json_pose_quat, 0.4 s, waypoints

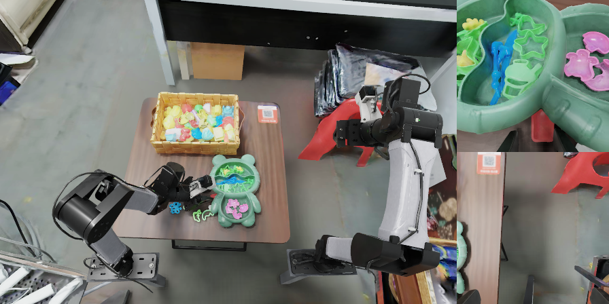R 280 -355 314, 48 0 -88, -2 -100 -1, 92. L 229 48 19, 17 -79 -59, -98 -21 0, 30. Camera -120 9 933, 49 -3 -87, -3 -100 2
{"right": {"position": [0.280, -0.355, 0.314], "rotation": [0.002, -0.968, 0.009, -0.250], "gripper": 0.092}, "left": {"position": [0.229, 0.048, 0.019], "rotation": [0.284, 0.693, -0.560, 0.355], "gripper": 0.030}}

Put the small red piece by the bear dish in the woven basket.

{"left": {"position": [0.224, 0.046, 0.016], "rotation": [0.284, 0.697, -0.559, 0.346]}}
